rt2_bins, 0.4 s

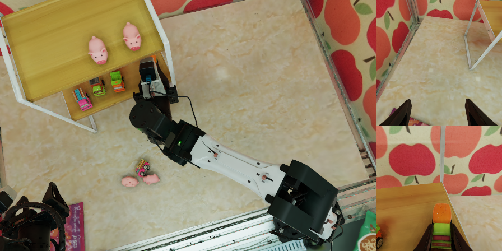R 501 15 194, 97 -10 -20, -10 -99 1, 25. L 278 352 182, 81 14 -57, 18 -98 0, 70. Camera 235 -2 769, 18 -5 -98, -27 -96 0

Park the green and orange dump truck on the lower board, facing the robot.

0 129 128 126 128 128 127 201 128 128 128 128 128 128 67
